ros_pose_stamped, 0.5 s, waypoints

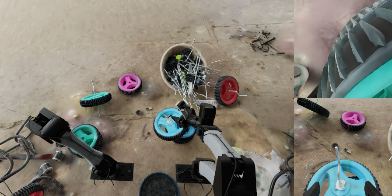R 283 -114 314, 59 63 -51, 75 -65 6, 59. L 170 530 86, 1 1 -100, 29 -96 0, 42. Camera -116 30 1089, 54 2 -84, 3 -100 -1
right_pose: {position: {x: 0.2833, y: -0.1141, z: 0.3140}, orientation: {x: -0.785, y: -0.374, z: -0.459, w: 0.182}}
right_gripper: {position: 0.0588}
left_pose: {position: {x: 0.1704, y: 0.5302, z: 0.0858}, orientation: {x: -0.989, y: -0.146, z: -0.003, w: 0.002}}
left_gripper: {position: 0.0418}

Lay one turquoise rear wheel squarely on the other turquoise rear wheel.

right_pose: {position: {x: 0.2832, y: -0.1140, z: 0.3141}, orientation: {x: -0.785, y: -0.374, z: -0.459, w: 0.182}}
right_gripper: {position: 0.0600}
left_pose: {position: {x: 0.1700, y: 0.5294, z: 0.0874}, orientation: {x: -0.989, y: -0.146, z: -0.003, w: 0.006}}
left_gripper: {position: 0.0575}
